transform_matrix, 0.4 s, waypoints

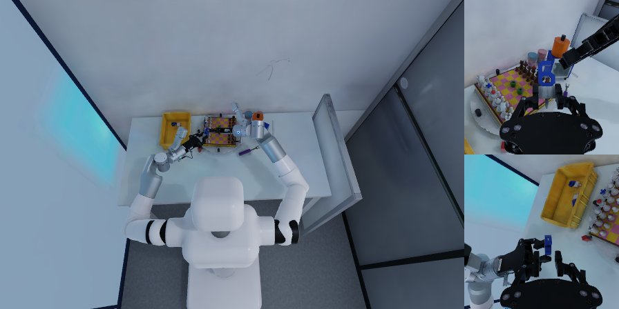R 529 54 288, 31 82 -48, 38 -57 -73, 23. L 520 107 252, 69 -71 -14, -69 -70 17, 23. Camera -175 -29 1339, 47 -1 -88, 0 -100 1
right matrix: 0.871 0.383 0.309 0.529 -0.042 -0.567 0.822 0.054 0.490 -0.729 -0.478 0.288; gripper: 0.023
left matrix: 0.217 -0.692 0.689 0.520 0.018 -0.703 -0.711 0.107 0.976 0.166 -0.140 0.252; gripper: 0.023

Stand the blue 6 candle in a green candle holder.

right matrix: 0.871 0.383 0.307 0.528 -0.040 -0.568 0.822 0.054 0.489 -0.729 -0.479 0.288; gripper: 0.022
left matrix: 0.215 -0.697 0.685 0.518 0.017 -0.698 -0.716 0.103 0.977 0.165 -0.138 0.256; gripper: 0.000
